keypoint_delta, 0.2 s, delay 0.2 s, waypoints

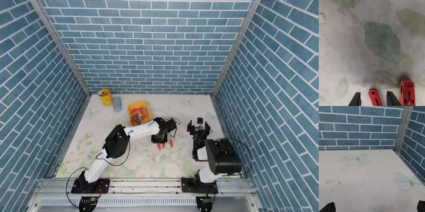R 275 751 485, 22 13 97, 97 -11 -20, 92. L 5 853 392, -6 99 10, 100 6 -1, 31. Camera 879, 1 77 64, 100 -1 0

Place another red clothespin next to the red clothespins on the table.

R500500500 L498498500502501503493499503
